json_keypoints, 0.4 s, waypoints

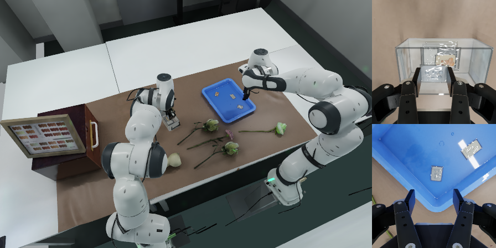R 514 -392 136, -1 -1 -100, 84 -54 -1, 58. L 565 107 91, 0 0 -100, 98 22 0, 39. Camera -121 250 1150, 48 -18 -86, -35 -94 0
{"right": {"points": [515.1, -391.2, 256.2, 480.7, -370.6, 136.6, 546.4, -413.1, 135.9]}, "left": {"points": [565.3, 106.7, 210.7, 593.7, 113.0, 90.7, 536.4, 100.1, 90.8]}}

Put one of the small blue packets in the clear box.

{"right": {"points": [515.2, -391.3, 256.3, 480.9, -370.6, 136.7, 546.2, -413.0, 136.0]}, "left": {"points": [568.0, 106.9, 174.3, 586.5, 111.4, 54.2, 547.8, 102.8, 54.4]}}
